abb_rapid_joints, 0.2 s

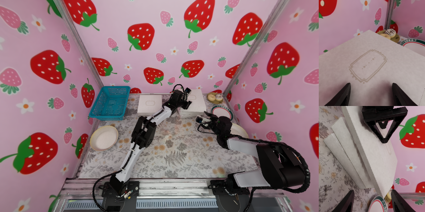R joints 8 87 29 40 -7 -65, 406 -229 128, 92 25 -31, 39 -38 84, 57. L joints -37 143 122 -2 12 6, 544 -134 146, 60 -70 -39, -76 -65 0, 64. Camera -51 89 798, 64 -1 -77, -1 -100 0
T_ROB_R: MoveAbsJ [8.0,86.6,28.6,39.8,-7.4,-64.7], vmax, fine, tool0;
T_ROB_R: g_MoveTo 57.1;
T_ROB_L: MoveAbsJ [-36.6,143.2,122.0,-1.9,12.0,5.6], vmax, fine, tool0;
T_ROB_L: g_MoveTo 64.2;

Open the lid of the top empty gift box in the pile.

T_ROB_R: MoveAbsJ [6.9,90.3,25.0,54.0,-12.7,-87.3], vmax, fine, tool0;
T_ROB_R: g_MoveTo 57.4;
T_ROB_L: MoveAbsJ [-36.7,143.5,121.7,-2.9,12.2,5.9], vmax, fine, tool0;
T_ROB_L: g_MoveTo 64.1;
